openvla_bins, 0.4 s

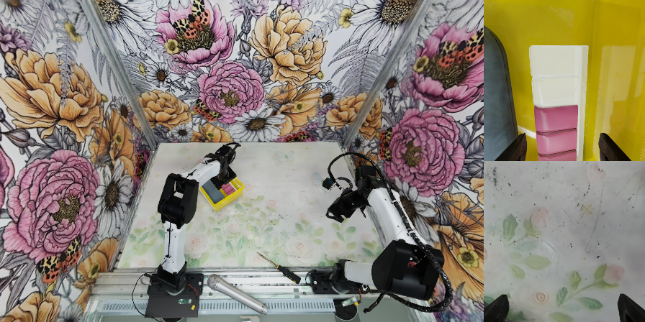R 377 191 830, -21 44 87, 73 -52 44, 93. L -82 104 1015, 6 41 91, 78 -59 21, 61. Camera 902, 0 -64 -77

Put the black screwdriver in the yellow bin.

128 128 128 128 128 128 255 150 138 82 121 169 185 166
